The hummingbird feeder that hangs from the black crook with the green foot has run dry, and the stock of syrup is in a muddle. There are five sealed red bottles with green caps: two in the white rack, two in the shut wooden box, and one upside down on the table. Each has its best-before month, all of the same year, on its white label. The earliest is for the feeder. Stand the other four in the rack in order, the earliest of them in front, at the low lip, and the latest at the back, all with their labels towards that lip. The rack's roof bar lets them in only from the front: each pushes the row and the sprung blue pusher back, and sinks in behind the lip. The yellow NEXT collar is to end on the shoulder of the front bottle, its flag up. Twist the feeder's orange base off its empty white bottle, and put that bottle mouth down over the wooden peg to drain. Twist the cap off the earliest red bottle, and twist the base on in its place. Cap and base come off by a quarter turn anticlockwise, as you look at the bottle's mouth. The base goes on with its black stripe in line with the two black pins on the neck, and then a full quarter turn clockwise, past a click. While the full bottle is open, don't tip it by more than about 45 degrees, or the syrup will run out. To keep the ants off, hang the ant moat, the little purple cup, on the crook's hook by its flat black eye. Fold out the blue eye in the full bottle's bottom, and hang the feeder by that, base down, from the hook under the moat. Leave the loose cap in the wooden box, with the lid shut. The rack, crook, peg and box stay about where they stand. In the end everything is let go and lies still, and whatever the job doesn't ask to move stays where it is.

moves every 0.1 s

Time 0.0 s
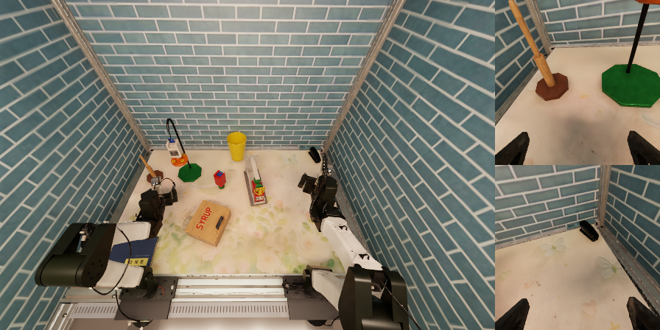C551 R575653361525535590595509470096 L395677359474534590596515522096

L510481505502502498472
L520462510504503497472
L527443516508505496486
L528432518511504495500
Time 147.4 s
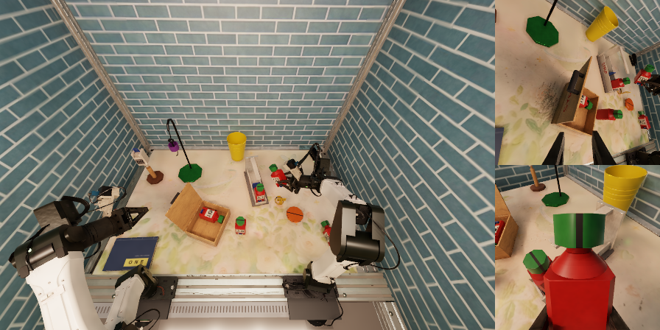C551 R538664364420542544550505586046 L413635311542556571581441498026

R518498513514496511490
R517500511514496511490
R517498512515496511490
R520505515515496513490
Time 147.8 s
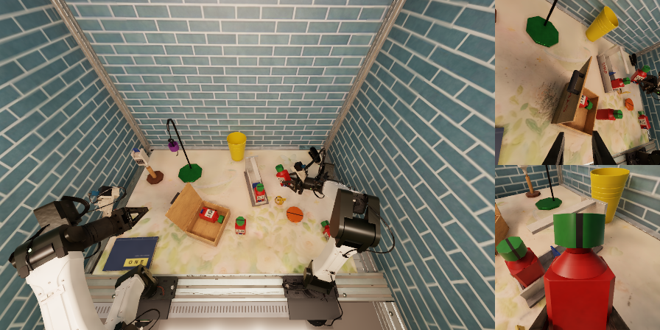C551 R545672369418533547551505586046 L413635311542556571581441498026

R517502510512496510490
R518501511513497509490
R517499514515496509490
R519502517517496509490
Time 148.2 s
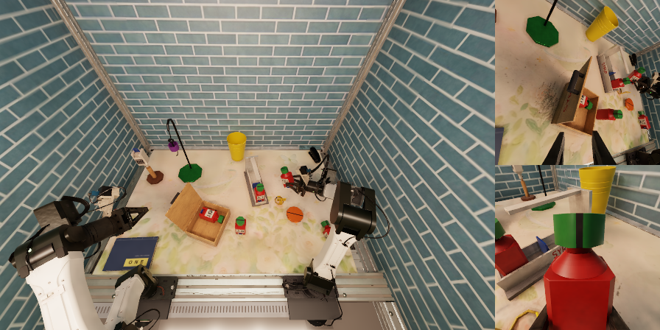C551 R551681373416525549552506585046 L413635311542556571581441498026

R517509515514496508490
R516508513513497506490
R510495509513497504490
R505494505511496503490
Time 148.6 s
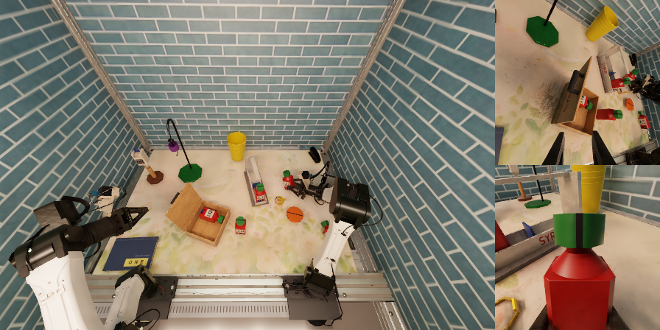C551 R555690375416520550553507585046 L413635311542556571581441498026

R503496502509496502490
R502501499507496503490
R502501498505497502490
R502501498502499502490
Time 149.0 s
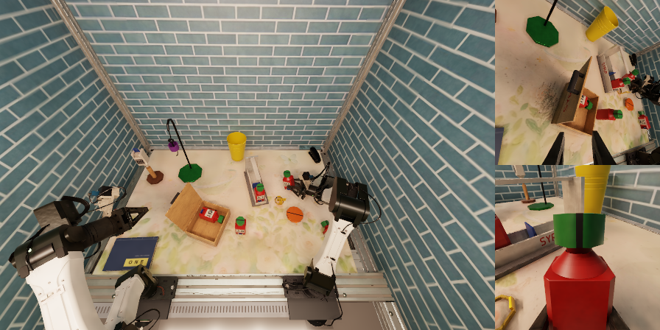C551 R555690376414515549550503586046 L413635311542556571581441498026

R500500499501499500490
R498499499
hold
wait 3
R499499499501500500509
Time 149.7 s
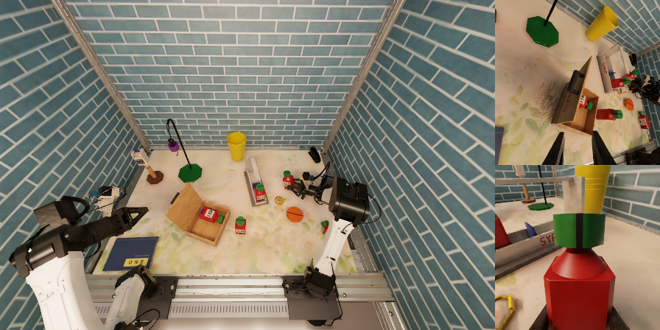C551 R555690376414515549550503587046 L413635311542556571581441498026

hold
hold
hold
hold
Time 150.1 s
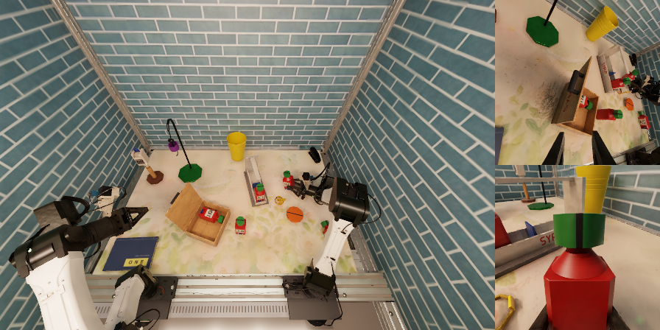C551 R555691376414515549550502587046 L413635311542556571581441498026

R503501499
R505502498
R506503498
R508504497
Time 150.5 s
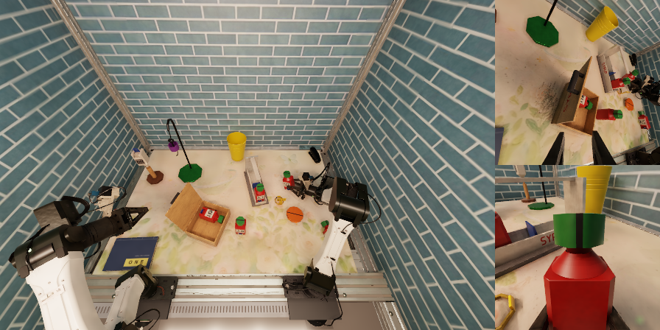C551 R555691376414515549550501587046 L413635311542556571581441498026

R508506496
R509507495
R511509495
R509509496
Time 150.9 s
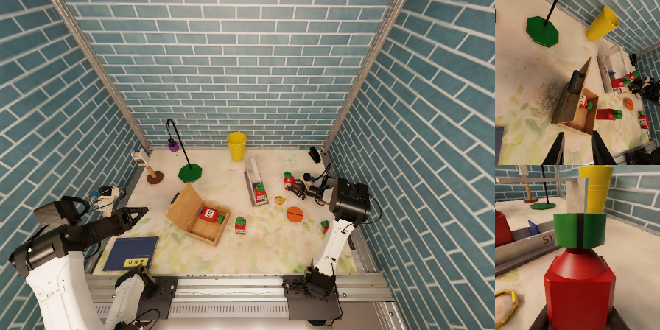C551 R556691375414514548549501587046 L413635311542556571581441498026

R508508497
R507508498
R507508499497502500500
R506508499497502500523
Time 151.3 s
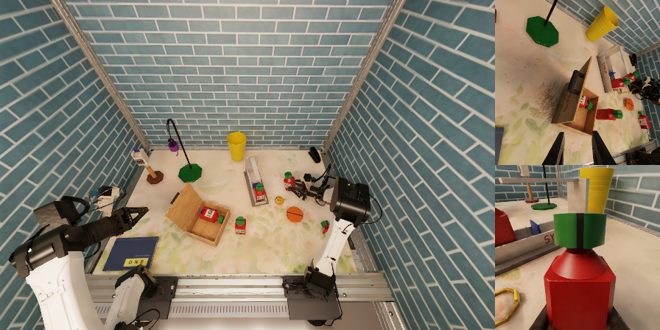C551 R556691374413514548548501588051 L413635311542556571581441498026

R506508499497502500523
R505506500499501500513
R503500501
R501496502
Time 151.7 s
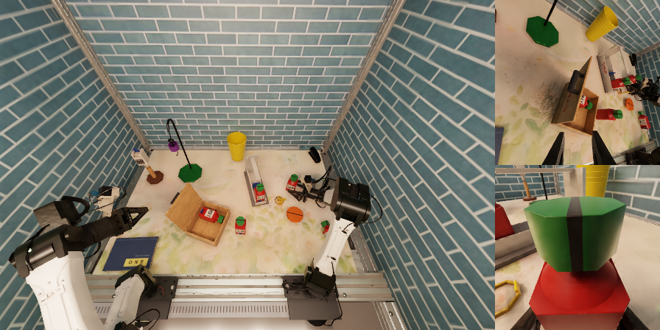C551 R558694373414516549550505587068 L413635311542556571581441498026

R501495503
R500495503
R500496502
R500497501
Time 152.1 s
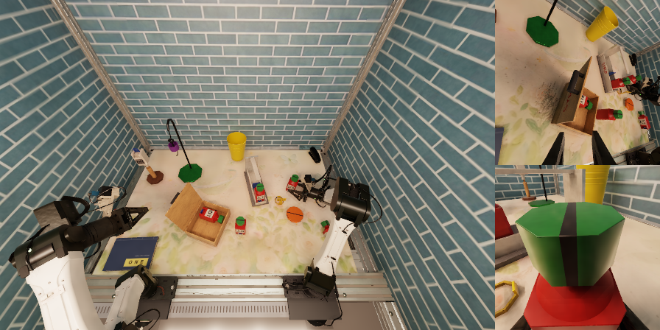C551 R558694374414515549550503587068 L413635311542556571581441498026

R500497501
R500497500
R499498500
R499498500
R499498500
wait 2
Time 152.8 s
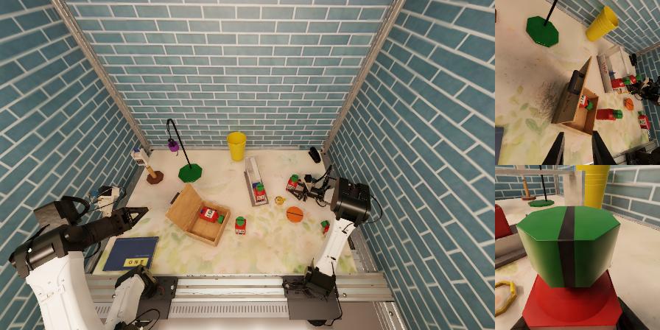C551 R558693374414515549550502587068 L413635311542556571581441498026

hold
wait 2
R510494490498500501500
R520488481497500503500
R529481473496500503500
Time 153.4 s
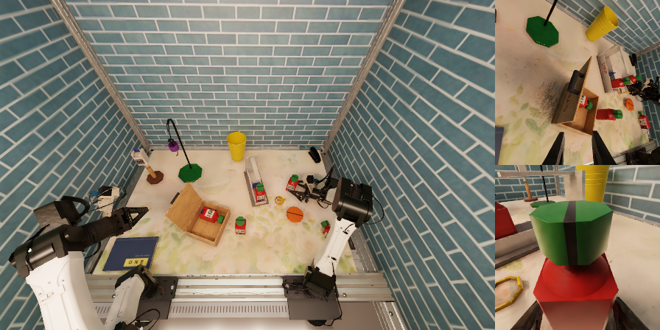C551 R562693372414515549550505586068 L413635311542556571581441498026

R530477470497503500500
R524477465497506498500
R504474461494512498500
R491471464492517497500
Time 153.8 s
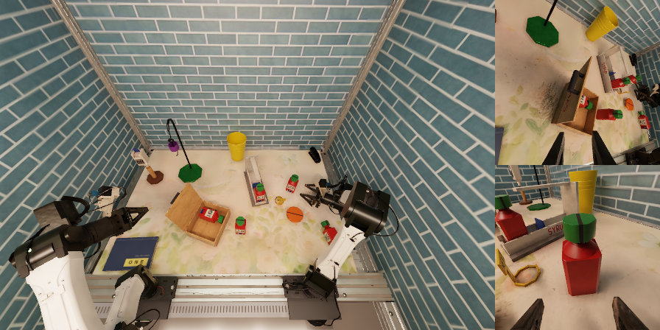C551 R569686361419517556558508581068 L413635311542556571581441498026

R487470476492521496500
R496467495495525493500
R501471504495528493500
R502475504494531495500
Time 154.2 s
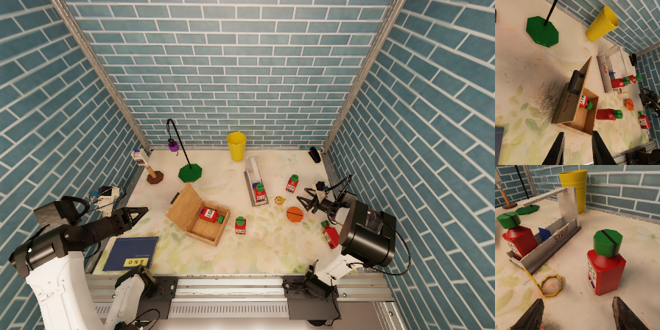C551 R563677353433525570574511567068 L413635311542556571581441498026

R503479503493532496500
R503483502492533497500
R505487502491533497500
R506492501490534497500
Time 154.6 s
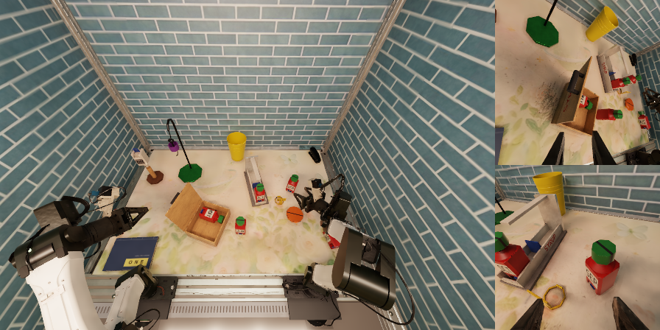C551 R559670352453532583588511546068 L413635311542556571581441498026

R508498500489535498500
R509504498487536498500
R511502501488537498500
R513496505490538497500
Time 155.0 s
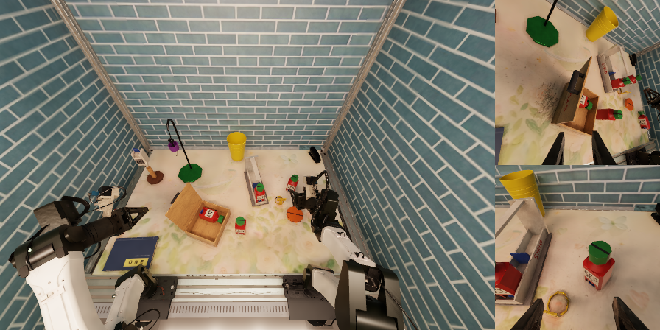C551 R556668353473539588596512525068 L413635311542556571581441498026

R515500507490538496500
R516499509491538495500
R516500509492538494500
R515503508492538494500
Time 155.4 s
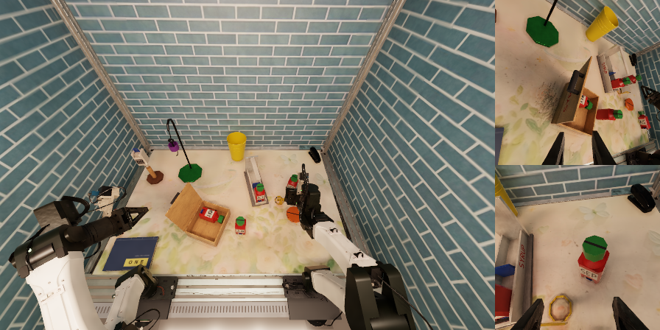C551 R552669355500551586599510494068 L413635311542556571581441498026

R514505509493538494500
R514503510495537494500
R516500506498529494500
R516499505499523495500
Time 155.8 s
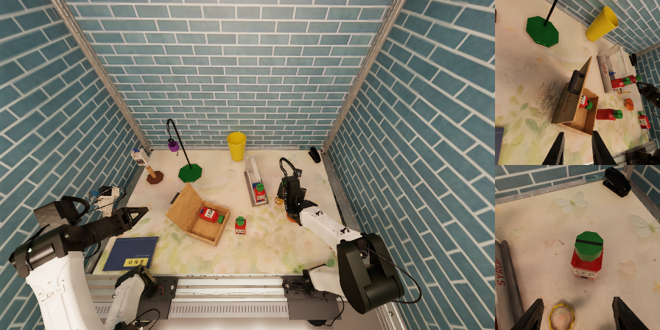C551 R551672359521557579596505471068 L413635311542556571581441498026

R515498504500518495500
R509498507501514495500
R506498507501512496500
R505498506501511496500
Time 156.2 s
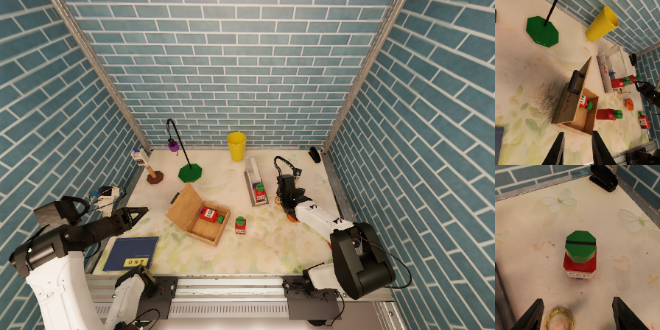C551 R552675361532559574591502459068 L413635311542556571581441498026

R505497507501510496500
R504497507501509496500
R505496506502508495500
R506495504502507495500
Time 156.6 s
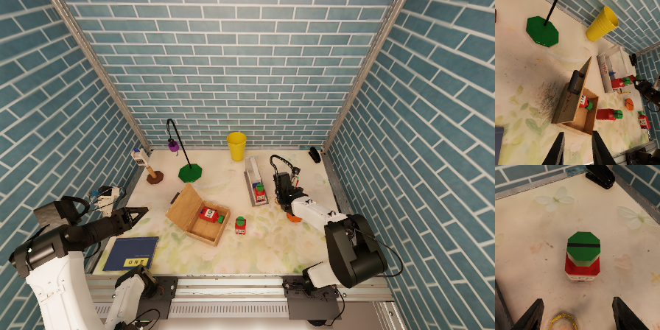C551 R551676363535560572589502455068 L413635311542556571581441498026

R506493502502506495500
R506492501503505496500
R506491502503504496500
R506492502503504496500
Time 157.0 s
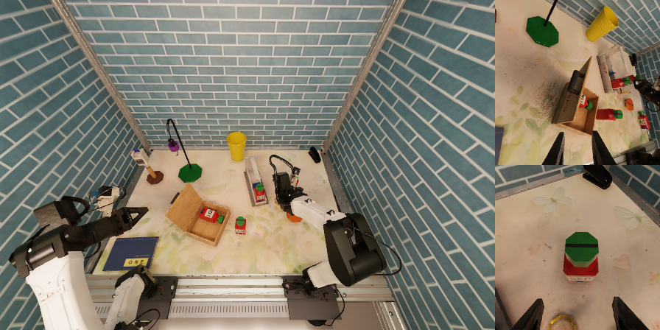C551 R552676363537560571588501453068 L413635311542556571581441498026

R505493502502503496500
R503494502502503497500
R502497501
hold
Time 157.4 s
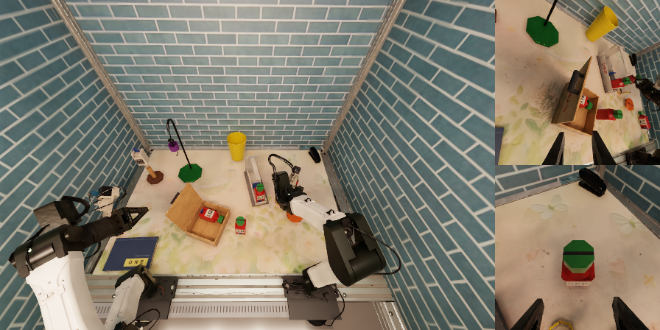C551 R553674364541557571587499451068 L413635311542556571581441498026

hold
hold
hold
hold
R506510508
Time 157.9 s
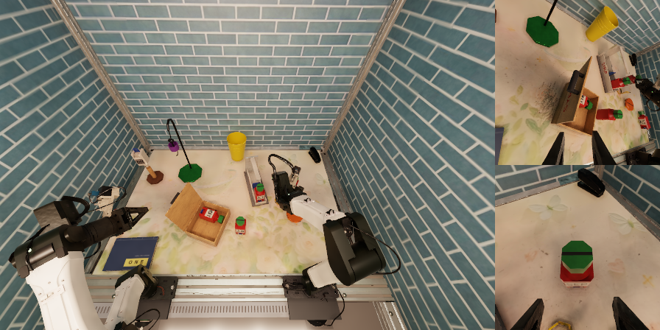C551 R553674364541557571587499450068 L413635311542556571581441498026

R512519516500501500500
R510517515
R509516518
R506510519504498502500
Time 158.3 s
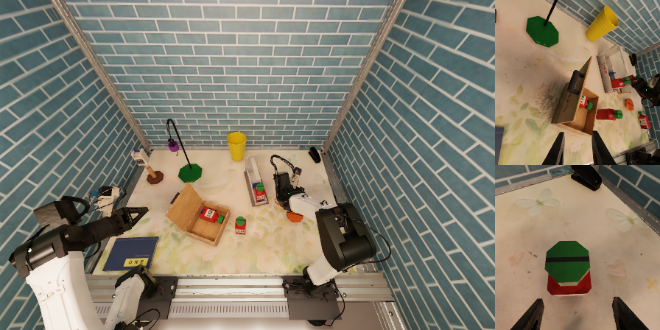C551 R557681366544558568585497447068 L413635311542556571581441498026

R506511521504498502500
R504507516503498502500
R502504515503497502500
R501501515504497502500
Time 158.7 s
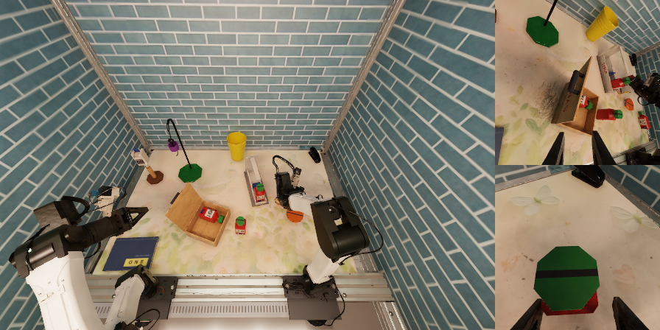C551 R558685370544558569585498448068 L413635311542556571581441498026

R502502515503498502500
R502504513503498501500
R502504512502498501500
R502503512502497501500
